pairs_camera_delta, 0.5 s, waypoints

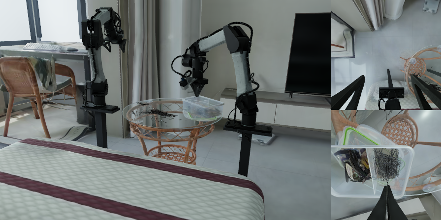R 171 -84 1466, 1 96 29, -59 -23 77, 1. L -304 -373 1696, 16 74 65, 93 10 -35, 94. Camera 447, 1 -96 -29

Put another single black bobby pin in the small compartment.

R: position x=-1 y=+44 z=+16 rotation rx=+0.3 ry=-1.6 rz=+0.0 grip=-1 | L: position x=+0 y=+0 z=+0
